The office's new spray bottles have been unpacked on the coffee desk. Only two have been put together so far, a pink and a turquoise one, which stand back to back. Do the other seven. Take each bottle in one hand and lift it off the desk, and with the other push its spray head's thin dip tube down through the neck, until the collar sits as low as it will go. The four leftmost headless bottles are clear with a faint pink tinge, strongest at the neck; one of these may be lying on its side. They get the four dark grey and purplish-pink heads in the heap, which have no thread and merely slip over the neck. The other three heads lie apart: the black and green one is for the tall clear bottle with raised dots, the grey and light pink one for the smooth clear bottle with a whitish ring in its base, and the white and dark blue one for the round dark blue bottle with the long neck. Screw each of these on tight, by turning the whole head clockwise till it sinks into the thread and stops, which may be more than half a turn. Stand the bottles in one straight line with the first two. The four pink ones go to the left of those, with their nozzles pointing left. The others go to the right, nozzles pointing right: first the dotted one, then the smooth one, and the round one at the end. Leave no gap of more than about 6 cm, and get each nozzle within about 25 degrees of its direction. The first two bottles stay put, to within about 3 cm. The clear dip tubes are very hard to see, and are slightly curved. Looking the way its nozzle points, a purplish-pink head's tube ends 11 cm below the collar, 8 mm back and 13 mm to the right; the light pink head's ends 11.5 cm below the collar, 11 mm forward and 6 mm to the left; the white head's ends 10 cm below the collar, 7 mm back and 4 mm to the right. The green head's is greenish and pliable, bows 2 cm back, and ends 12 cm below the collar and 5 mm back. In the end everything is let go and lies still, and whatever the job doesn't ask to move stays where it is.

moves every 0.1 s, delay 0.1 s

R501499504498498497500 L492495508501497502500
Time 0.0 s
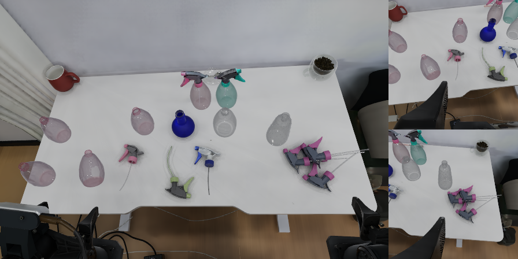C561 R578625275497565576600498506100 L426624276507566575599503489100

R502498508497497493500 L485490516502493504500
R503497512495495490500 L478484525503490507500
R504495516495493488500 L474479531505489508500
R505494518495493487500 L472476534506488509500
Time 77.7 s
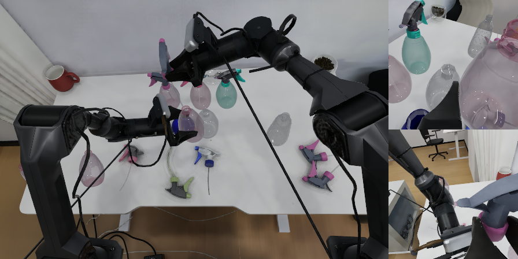C561 R475619354407537496502515599029 L485670347590537524531484406076

R503501501
R503503502
R503505501
R503508501
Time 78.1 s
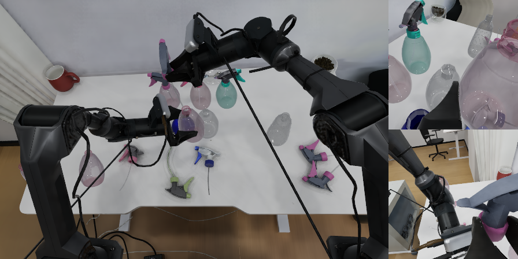C561 R475619354407538496502515599029 L485670347590537524531484406076

R503509501
R503509501
R504510501
R504510501
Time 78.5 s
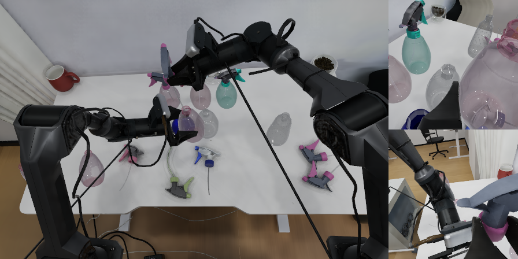C561 R475622353408538496501515599029 L485670347590537524531484406076

R505509501
R505508502
R505505502
R505505503
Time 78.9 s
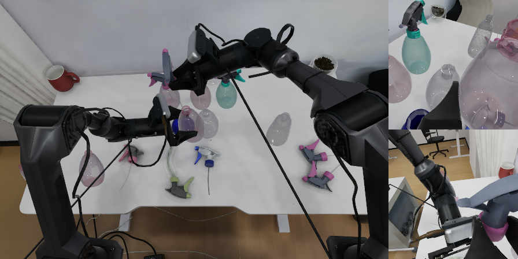C561 R476626352408538495501515599029 L485670347590537524531484406076

R505506502
R504505502
R504502503
R504500503
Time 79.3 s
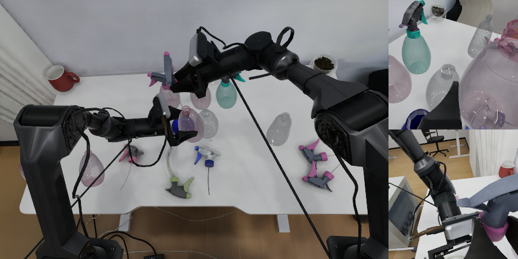C561 R476627352408538495501515599029 L485670347590537524531484406076

R503499503
R503500503
R503500504
R503500503
R502500502
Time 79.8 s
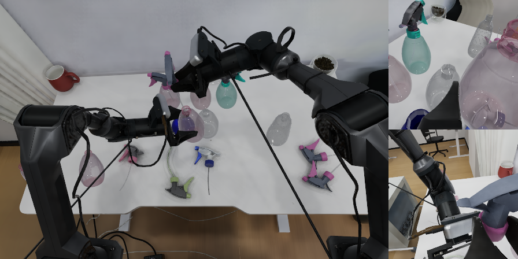C561 R477627352408538496502514599029 L485670347590537524531484406076

hold
hold
hold
R501503498 L500497500
R502506497 L500494501
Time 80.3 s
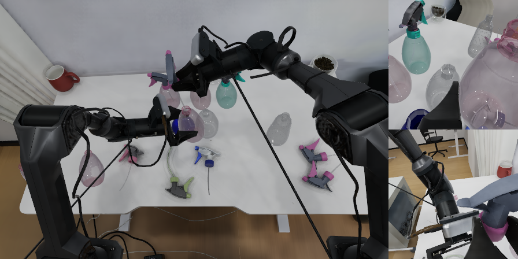C561 R477627353408538496502514599029 L485670347590537524531484406076

R504511496 L499489501
R506515496498500500490 L499483502
R507517497494501503490 L498481503
R508517498491501505490 L498482503
